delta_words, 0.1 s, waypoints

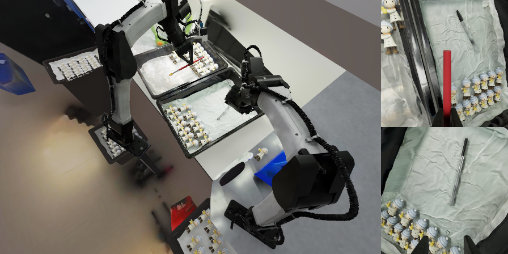R 171 556 382, -13 91 40, 84 32 -45, 36. L 2 504 566, 47 86 -22, 27 -37 -89, 7. Camera 721, 0 90 45, 100 0 0

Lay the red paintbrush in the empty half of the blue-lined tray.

R down 1 near 1 tipaway 0 open 1 L right 25 up 20 near 15 tipnear 13 ccw 15 tipright 2 close 6
